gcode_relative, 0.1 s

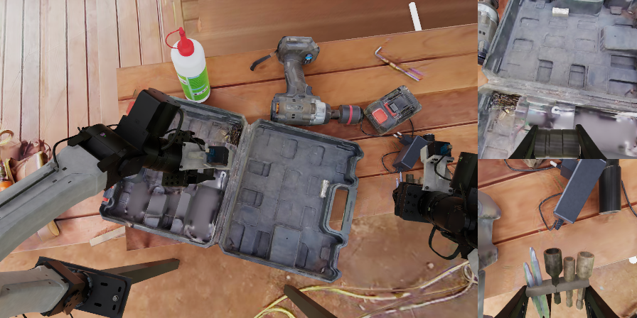R 332 -326 85, 34 2 -94, 9 -100 1, 57. L 294 88 111, 13 -64 -76, -99 -12 -6, 38. Camera 157 -1 769, 25 5 -97, 22 -98 0

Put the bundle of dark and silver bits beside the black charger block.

T1 G91 G1 X0.0 Y-1.3 Z-10.7 A0.3 B1.7 C-0.1 S41.4
T2 G91 G1 X-0.3 Y-9.9 Z0.9 A-2.3 B0.5 C-0.1 S22.3
